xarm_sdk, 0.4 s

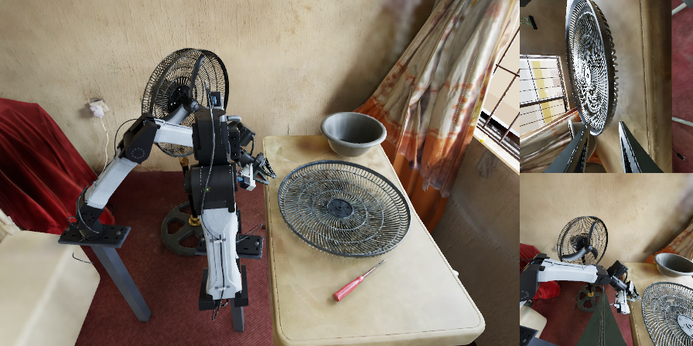R 45 -221 393, 96 20 -18, 19 -98 -3, 0. L 232 -343 88, -20 -81 -56, 6 56 -83, 39. Camera -529 -380 749, 77 7 -64, 9 -100 0
right.set_servo_cartesian([44.6, -221.4, 392.9, -170.8, -79.4, 2.1])
right.set_gripper_position(0)
left.set_servo_cartesian([231.7, -342.8, 87.7, -123.9, -3.8, 168.3])
left.set_gripper_position(363)

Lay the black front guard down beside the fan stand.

right.set_servo_cartesian([44.6, -221.4, 392.8, -171.1, -79.3, 2.4])
left.set_servo_cartesian([251.0, -332.4, 75.2, -127.5, -3.2, 173.6])
left.set_gripper_position(370)
